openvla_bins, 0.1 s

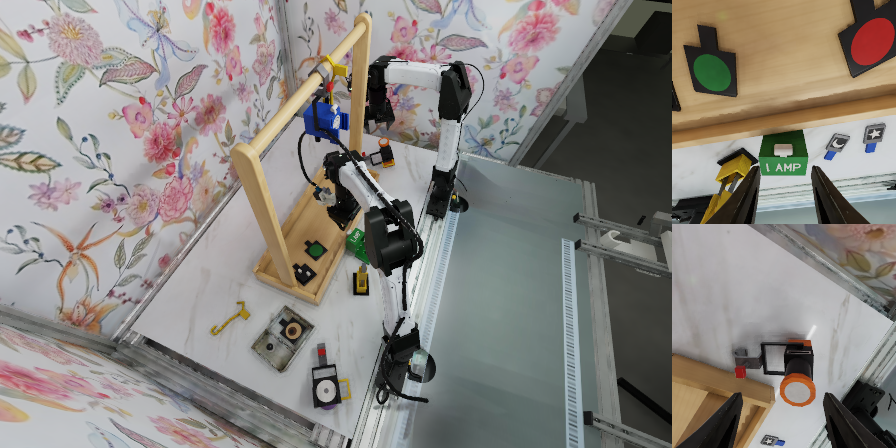R 161 -366 1107, 15 41 90, 98 -16 -9, 69. L 34 -6 922, 6 59 80, 57 -68 46, 45. Camera 883, -1 -56 -83

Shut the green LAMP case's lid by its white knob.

128 129 129 127 129 128 190 128 128 128 128 128 128 122
